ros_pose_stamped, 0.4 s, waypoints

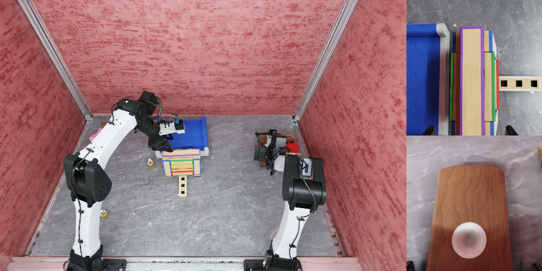R 492 -369 19, 70 -6 -71, -9 -100 0, 92. L 408 68 191, 4 -52 -85, -100 -6 -1, 56. Camera -126 -62 893, 64 0 -77, 0 -100 0
right_pose: {position: {x: 0.4920, y: -0.3687, z: 0.0193}, orientation: {x: 0.923, y: -0.040, z: 0.382, w: 0.017}}
right_gripper: {position: 0.0922}
left_pose: {position: {x: 0.4079, y: 0.0678, z: 0.1907}, orientation: {x: 0.701, y: -0.659, z: 0.203, w: 0.181}}
left_gripper: {position: 0.0561}

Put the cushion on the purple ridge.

right_pose: {position: {x: 0.4920, y: -0.3685, z: 0.0192}, orientation: {x: 0.923, y: -0.040, z: 0.382, w: 0.017}}
right_gripper: {position: 0.0751}
left_pose: {position: {x: 0.4080, y: 0.0678, z: 0.1907}, orientation: {x: 0.700, y: -0.660, z: 0.202, w: 0.181}}
left_gripper: {position: 0.0574}
